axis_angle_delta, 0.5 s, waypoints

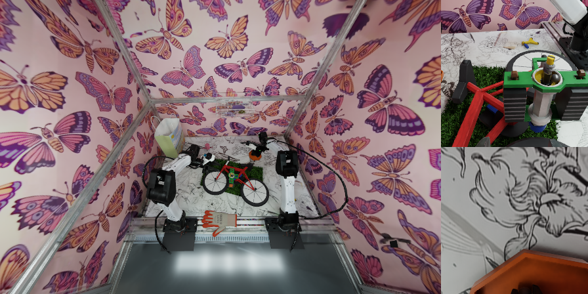R 518 -213 18, 22 34 -91, 84 -54 0, 9. L 285 79 199, -14 -96 -25, -99 15 0, 41. Camera -116 49 883, 64 1 -77, 0 -100 -2

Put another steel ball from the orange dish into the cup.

right position: -2.8 1.9 4.1; rotation: 0.21 0.25 0.94 8.1; gripper: 0.5
left position: 0.0 0.0 0.0; rotation: -0.88 0.47 -0.06 0.1; gripper: 4.0
